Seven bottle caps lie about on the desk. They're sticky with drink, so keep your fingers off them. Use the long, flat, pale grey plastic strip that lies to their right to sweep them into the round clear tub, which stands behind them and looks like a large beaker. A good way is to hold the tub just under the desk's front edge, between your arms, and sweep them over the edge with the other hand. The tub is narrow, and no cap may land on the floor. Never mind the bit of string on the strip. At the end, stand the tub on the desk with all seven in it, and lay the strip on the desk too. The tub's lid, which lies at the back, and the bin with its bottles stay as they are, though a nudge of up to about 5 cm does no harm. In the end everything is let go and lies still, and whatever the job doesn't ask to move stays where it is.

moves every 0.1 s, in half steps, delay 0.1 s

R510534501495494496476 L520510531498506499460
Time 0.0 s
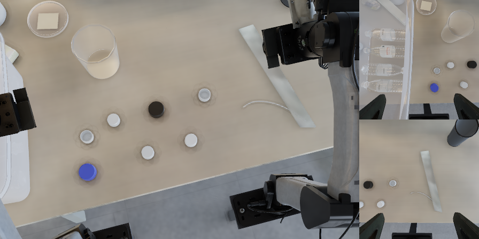C574 R550674338488591540597502525092 L418673302490589543597500523092

R521566500488488492476 L541518560496510499460
R532602499482482491488 L565532598494518500473
R540616497481478488500 L572538615494520500491
R542628493477476487500 L577542621495520503500
R542632493474474488500 L575538622499520504500
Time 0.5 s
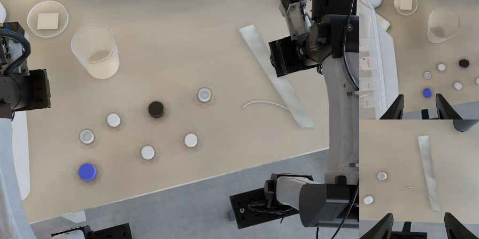C574 R555695338491596526595501531069 L432683320499593537600499505044

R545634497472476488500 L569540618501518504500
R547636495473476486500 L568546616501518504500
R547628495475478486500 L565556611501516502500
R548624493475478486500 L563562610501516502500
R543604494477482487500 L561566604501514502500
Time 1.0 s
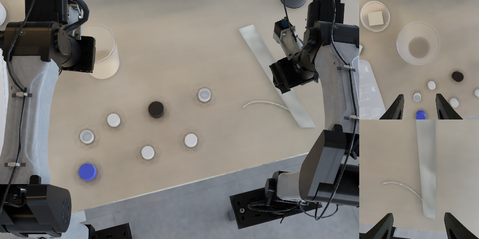C574 R564724337495600507591502541069 L448699343504595532599500489044

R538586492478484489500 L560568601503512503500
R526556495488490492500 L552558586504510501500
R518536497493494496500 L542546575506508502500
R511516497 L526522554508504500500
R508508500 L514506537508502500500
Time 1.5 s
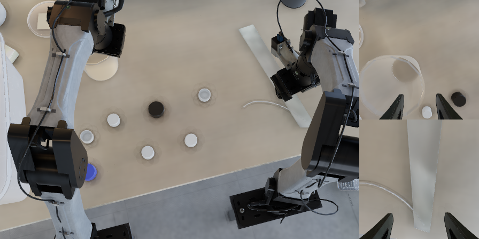C574 R567736336499600497589503545069 L457715357506596528598500481044

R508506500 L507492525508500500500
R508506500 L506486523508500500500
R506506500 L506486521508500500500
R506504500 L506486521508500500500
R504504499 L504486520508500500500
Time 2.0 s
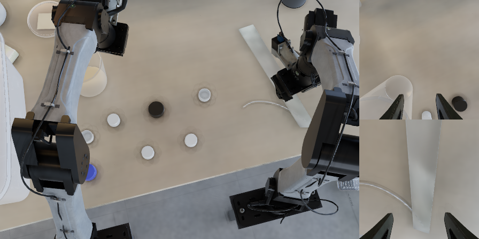C574 R568736336499600497589503546069 L458716357506596529598500481044

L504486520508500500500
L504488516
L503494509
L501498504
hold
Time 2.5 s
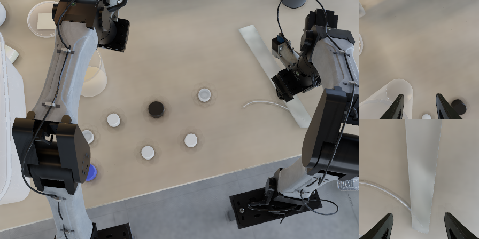C574 R568736336499600497588503547069 L458714360506595532598501481044

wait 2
R506522495501502498500 L481498473500494500500
R511544493 L460496444500488500500
R508546488 L450502421498486499500
R503534488 L448488422502486501500
R499522496 L460496451506490500500
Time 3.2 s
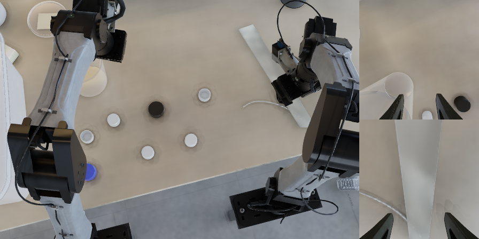C574 R569743335500600497589502546069 L454717352504595531599501485044

R499518498 L477520470502494501500
R497514495 L489538480
R496510493 L492542479
R497506495 L492536479
R497504495 L492532477
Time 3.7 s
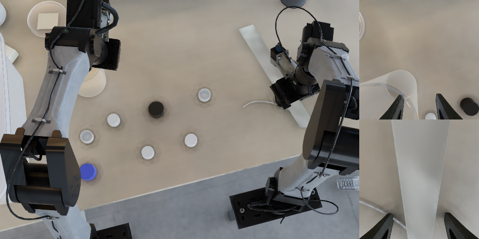C574 R569746335500600497589501546069 L453722351503594534599501487044

R497504495 L492522479
R497504495 L492516479
R497504495 L491512481
R497504495 L491512481
R497504495 L491510481
R497504495 L492510479
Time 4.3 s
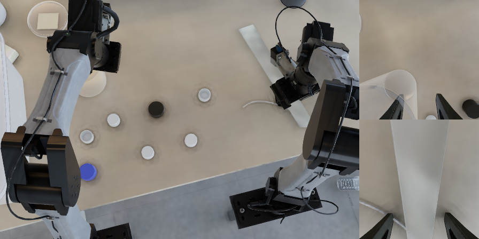C574 R569746335500600497589501546069 L453724350503594533599501487044

R497504495 L492504485
R497504495 L494496492
R497504495 L497490497
R497504495 L499490496
R497504495 L499490498
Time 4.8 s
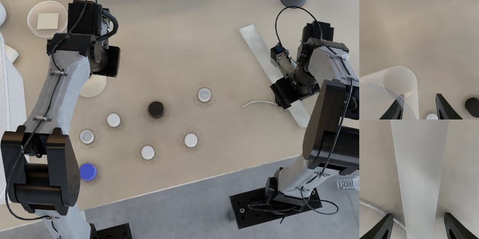C574 R569746335500600497589501546069 L452726348503595531599501488044

R497504495 L500490500
R497504495 L500494500
R497504495
R497504495
R497504495499500502460 L500498500500502500460
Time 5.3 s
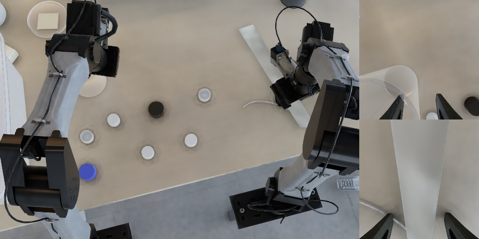C574 R569746335500600497589501546069 L451725348503595532599501488044

R497504495499500502460 L500498500500502500460
R496500493498502501460 L500498500500502500480
R496500493498502501463 L502498501500502500494
R498494493498502501463 L502492499500500500495
R498488493498502501463 L502488499500500500495
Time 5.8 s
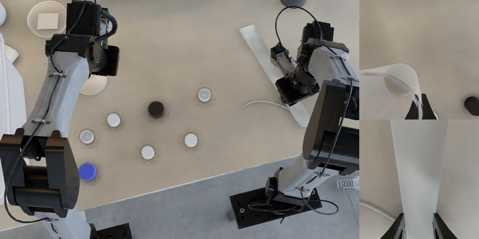C574 R570746335500600498589501546038 L451725348503595532599501488006

R499458498495502503490 L507460490
R498428499491502503490 L513434485
R503426518 L526420476507498498495
R506436537511500499490 L536420471513498498495
R505456533513500500490 L538446476511500499495
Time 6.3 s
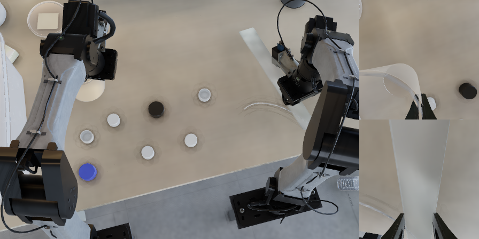C574 R569739333498599489589507545038 L453716342503595531599500489006

R503466524511500499490 L531476480
R502470521511500499490 L513508483
R502472521511500499490 L506520487493498504495
R502472521511500499490 L504514493495500503495
R502472521511500499490 L507512496
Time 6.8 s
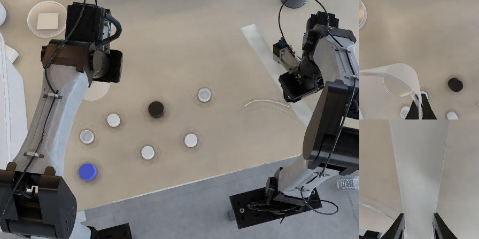C574 R569738333498599489589506545038 L456711340504594534599500488006

R501474519509500498490 L507512496
R500482513506500500490 L507512496
R498490506 L505510497
R498496501 L502508499
L500506500
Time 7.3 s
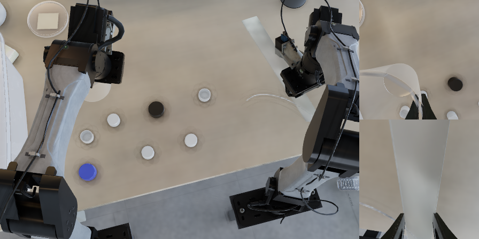C574 R570735336499600493589504545038 L456712339503594533599501488006

L500504500
L502504501
L502504501
L499504502
L499504502
L499504502
L499504502
L499504502
L499504502
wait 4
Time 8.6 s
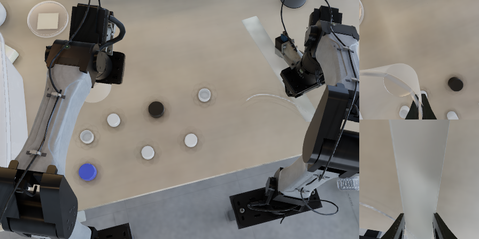C574 R570735336499600493589504545038 L457713339503595533599501488006

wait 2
R462520489498490499490 L522498469502518501495
R424542475496478499490 L544498436504536501495
R390554457494466498490 L570494391504554501495
R379558443490462497490 L583474374509564497495
R400544450492470498490 L587472367510564495495
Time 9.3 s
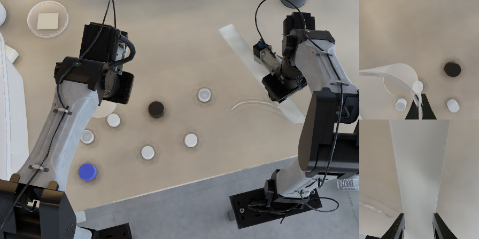C574 R554740332500600493579504561038 L464715324507596529595503468006

R423536458494478498490 L586480365506564493495
R452528459496492499490 L584490362502562494495
R467524455 L582494364500560494495
R473520450496500499490 L581494366500558492495
R469518449496496499490 L579496365500554492495
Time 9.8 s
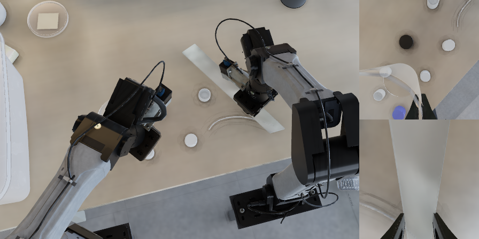C574 R542743327501600493572504570038 L481713297519595524574502433006

R471518450496486499490 L578496364498552491495
R474516453496478499490 L576498364497550491495
R477516451496472499490 L573500365496548493495
R475516449496470499490 L573504365495546494495
R478518446494468498490 L569512372497544497495
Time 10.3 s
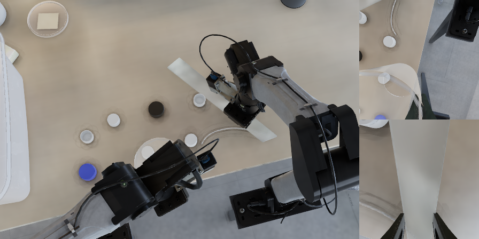C574 R536743319502600494562504578038 L499714268530595513539500408005

R481516444494466498490 L567520380498542499495
R484516441494466498490 L551546411500530500495
R487516440495466496490 L534572435501522502495
R489516438493468496490 L508602467505508504495
R491516437493468496490 L496622484507502504495
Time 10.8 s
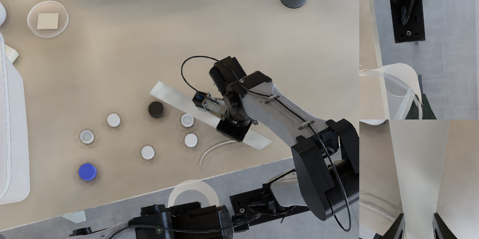C574 R530743311502600495545503589038 L510724250534594505515500401005

R496516436493468496490 L485632495507498506495
R500516437493468494490 L480634498508496507495
R500512452493474494490 L480628498508496507495
R499508468497482497490 L478624498508498507495
R504510478497488497490 L477610506512498508495
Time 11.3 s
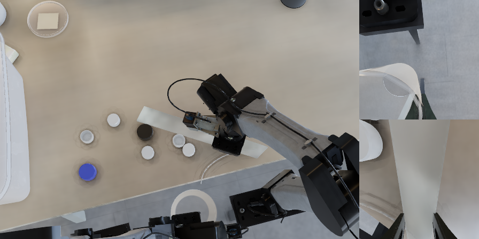C574 R527743304502600496529503596038 L510752249534594510515505401005

R509512482495492496490 L476596512514500508495
R512516481493494494490 L481572522514502508495
R512516481493494494490 L483552530512506508495
R512516481493494494490 L493526546509510505495
R512516481493494494490 L499508560508512502495
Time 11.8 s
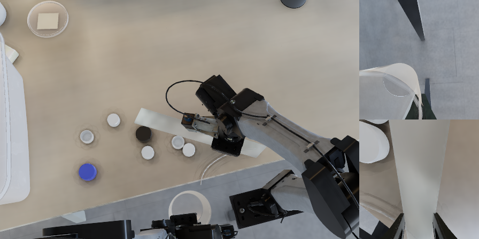C574 R526742304501600497528502596038 L507767253529594515514512402005

R511516483493496494490 L501496546502510499495
R510514486495496494490 L505488524499508496495
R509510490497496495490 L511488505498508493495
R508508494497498495490 L515486500498506493495
R508508494497498495490 L515486498498504493495
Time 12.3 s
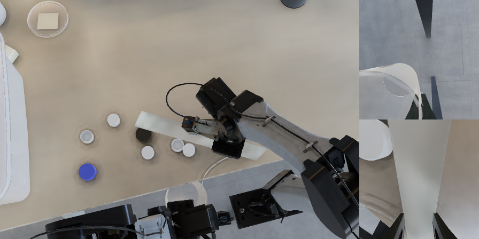C574 R527743302502600496527504596038 L505767259527595517512514402005

R507506496 L515486500498504493495
R506506495 L515486500498504493495
R503504497 L515486500498504491495
L515486500498502493495
L511490499500502494495
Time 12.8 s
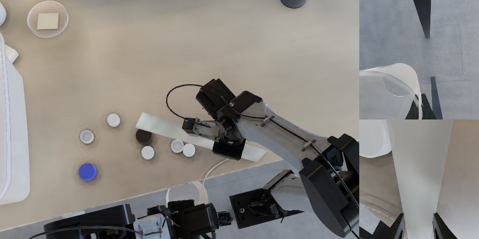C574 R527744302503600495527505596038 L506766259529594516511513401005

L508494500
L506496502
L504498501
L504498501
hold
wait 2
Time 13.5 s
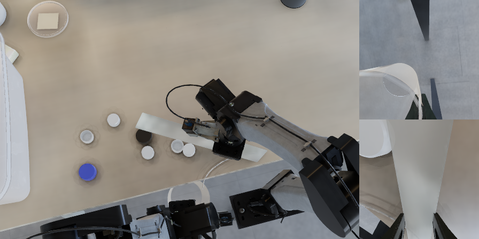C574 R527744302503600495527505596038 L507766259531594515511512401005

hold
hold
hold
R506472514497496491490 L507500498
R511442526493494481490 L514500494
R519440556500482487490 L514500496
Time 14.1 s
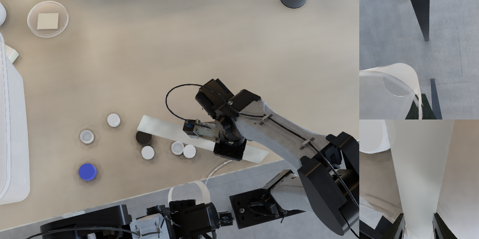C574 R530742299511598486524511596038 L508765259531594515511512401005

R522452588511474499490 L509502497
R550470606515464506490 L499508496
R570480615514454510490 L499508496
R575486608512458510490 L497508495
R567488597512462508490 L497508495
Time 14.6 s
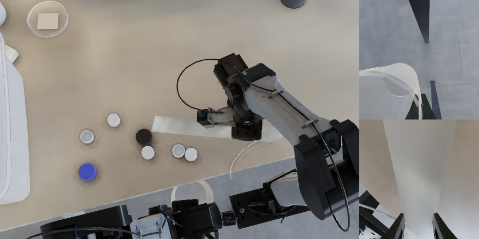C574 R542739313515598488504511599038 L510765259533593515511512401005

R540494564513480506490 L495510496
R518502537515494506490 L494508498
R500506513517506505490 L496506501
R496512493515514505490
R496502484515516505490
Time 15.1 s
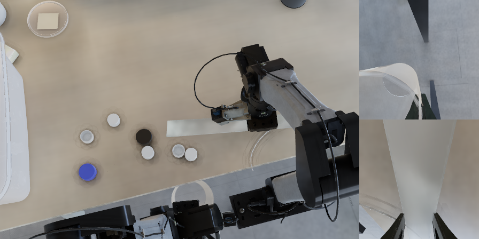C574 R548744314516598489493512599038 L509766259532594515511512401005

R493494488517516507490
R492488477515516506490
R493486467515516506490
R491486460515512506490
R492486456513510506490
